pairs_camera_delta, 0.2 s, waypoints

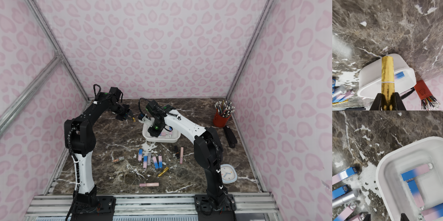R -74 130 868, -31 51 81, 45 -67 59, 36. L -217 49 942, 51 46 73, 37 -88 31, 17. Camera 885, 1 -64 -77

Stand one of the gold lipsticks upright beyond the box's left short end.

R: position x=-49 y=+48 z=-11 rotation rx=+0.8 ry=+18.1 rz=+21.1 grip=+1 | L: position x=-7 y=+10 z=+38 rotation rx=-19.2 ry=-5.1 rz=-19.4 grip=-17
